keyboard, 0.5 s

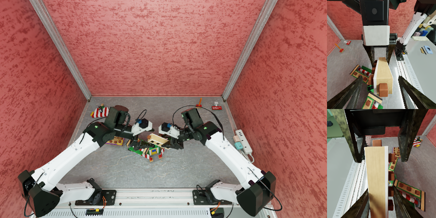R 9 640 321, -83 56 -2, -1 3 100, 43. L -48 601 320, 90 44 -1, -1 0 -100, 77. Camera 893, 1 77 63, 100 -1 0

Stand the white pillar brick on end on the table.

R> x13 L> f1 x47
